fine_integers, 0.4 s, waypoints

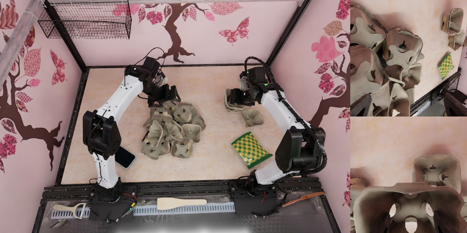R 385 -261 152, 45 20 -87, -2 -97 -23, 54. L 360 50 183, 2 -56 -83, -10 -82 56, 92. Camera -126 47 917, 49 -2 -87, -4 -100 0
38453,-26099,15237,-28389,1037,-6656,5398,35994,4974,18266,25426,-1135,626,9223

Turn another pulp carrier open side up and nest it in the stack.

38122,-28865,12755,-30573,451,-4364,6598,36143,5220,17520,25513,-3619,2785,9260
